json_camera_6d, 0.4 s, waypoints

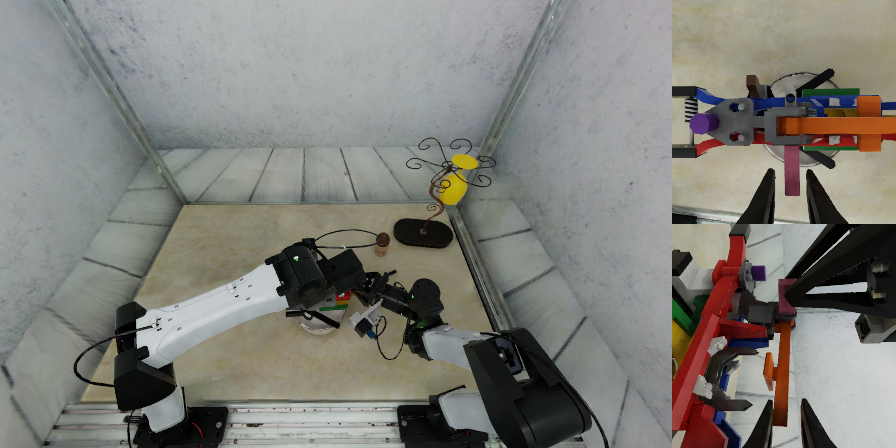R 34 142 666, -91 -34 25, 4 -66 -75, 20. L -61 161 629, -9 24 97, 99 -5 11, 19. Camera 792, 0 -66 -75
{"right": {"position": [0.034, 0.142, 0.666], "rotation": [-0.422, 0.668, -0.613, 0.039, -0.663, -0.748], "gripper": 0.020}, "left": {"position": [-0.061, 0.161, 0.629], "rotation": [-0.076, -0.971, 0.229, 0.993, -0.052, 0.110], "gripper": 0.019}}

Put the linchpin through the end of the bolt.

{"right": {"position": [0.044, 0.146, 0.662], "rotation": [-0.412, 0.666, -0.621, 0.045, -0.666, -0.744], "gripper": 0.020}, "left": {"position": [-0.057, 0.160, 0.616], "rotation": [-0.067, -0.969, 0.238, 0.995, -0.047, 0.088], "gripper": 0.019}}
